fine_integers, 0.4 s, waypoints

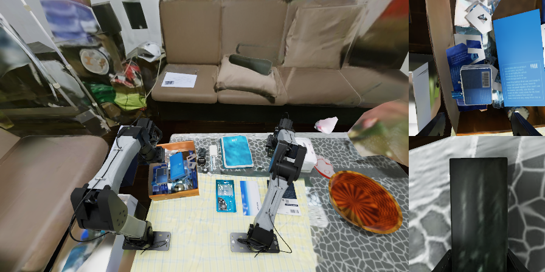R 510 -436 20, 38 -12 -92, -30 -95 0, 48. L 294 208 188, 14 -4 -99, 9 -99 5, 67. Camera -89 -45 838, 64 4 -77, 2 -100 -3
51008,-43595,1990,29845,-4633,6152,4787,29432,20849,18766,30858,1405,2212,6704

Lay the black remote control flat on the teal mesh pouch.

50773,-43623,1494,29823,-4703,6050,2989,29232,20845,20366,30666,1396,2985,6663
